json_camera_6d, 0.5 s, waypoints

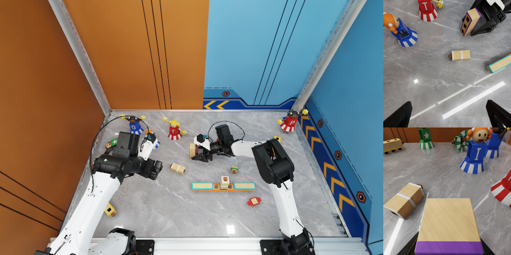R 11 129 996, -92 25 29, 0 -76 65, 61. L -162 142 769, 27 16 95, 90 32 -31, 93. Camera 883, 0 -64 -77
{"right": {"position": [0.011, 0.129, 0.996], "rotation": [-0.385, -0.603, -0.699, 0.000, -0.757, 0.654], "gripper": 0.061}, "left": {"position": [-0.162, 0.142, 0.769], "rotation": [0.355, -0.933, 0.056, 0.896, 0.322, -0.307], "gripper": 0.093}}

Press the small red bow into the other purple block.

{"right": {"position": [0.061, 0.118, 0.972], "rotation": [-0.395, -0.604, -0.692, -0.020, -0.748, 0.664], "gripper": 0.062}, "left": {"position": [-0.165, 0.138, 0.769], "rotation": [0.350, -0.936, 0.042, 0.903, 0.326, -0.279], "gripper": 0.093}}
